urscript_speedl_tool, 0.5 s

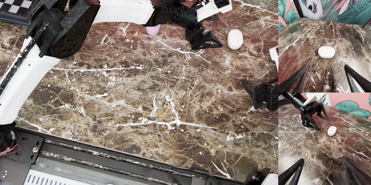R 306 617 325, -35 56 75, 91 1 42, 92. L 221 655 494, 87 49 -6, -4 -5 -100, 92. Camera 700, 0 91 42, 100 0 0

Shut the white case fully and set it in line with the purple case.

speedl(in_tool([0.000, 0.000, 0.000, 0.00, 0.00, 0.00]), a=5) # right
rq_move(3) # right
speedl(in_tool([0.007, -0.001, -0.011, 0.00, -0.01, -0.01]), a=5) # left
rq_move(3) # left
